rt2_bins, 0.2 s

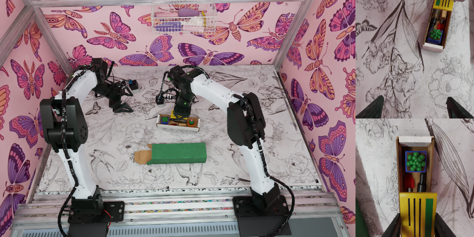R 380 -17 86, 6 19 -98, 99 -14 3, 39. L 423 194 124, 10 -59 -80, -99 -8 -6, 80. Camera -156 9 877, 54 -2 -84, -4 -100 0

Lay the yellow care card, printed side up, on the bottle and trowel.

0 128 128 129 128 129 128 164 127 129 124 132 127 108 34
